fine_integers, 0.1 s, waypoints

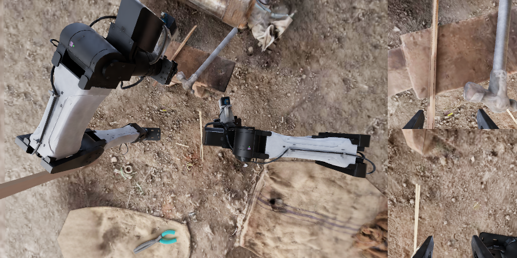R 79 -109 165, 38 5 -92, 18 -98 2, 44. L 247 106 294, 37 -24 -90, -53 -85 1, 58. Camera 51 5 714, -2 2 -100, 3 -100 -2
7860,-10869,16547,-30570,-2846,-6107,4361,24684,10559,29350,28274,-8033,6538,5839

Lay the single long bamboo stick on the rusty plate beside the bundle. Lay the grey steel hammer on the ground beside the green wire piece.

4712,-8371,15172,-30608,-4,-7185,3874,25361,6663,30076,28240,-7647,7160,5420
